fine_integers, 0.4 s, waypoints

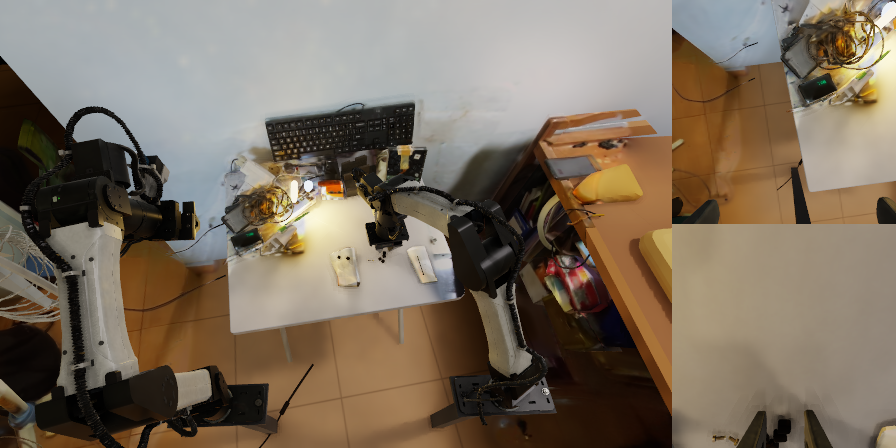R 371 -92 15, -1 -1 -100, 12 -99 1, 24. L 275 355 301, 47 -1 -88, 1 -100 2, 94. Camera -106 37 848, 56 0 -83, -3 -100 -2
37075,-9215,1492,31288,1875,-147,2406,27474,35457,30111,30350,152,7499,9400

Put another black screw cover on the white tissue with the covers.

37039,-9253,1231,31320,1888,-230,1888,27468,35453,30125,30346,152,7505,9400
